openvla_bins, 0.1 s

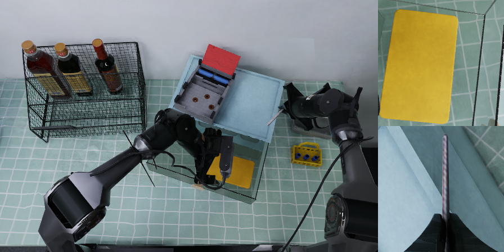R 286 -56 852, -25 -3 97, 49 86 15, 4. L 77 105 777, 47 49 73, -19 87 -46, 99. Camera 937, 1 -43 -90

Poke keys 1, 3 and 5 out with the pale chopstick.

132 131 129 128 131 121 0 131 126 133 129 132 131 255
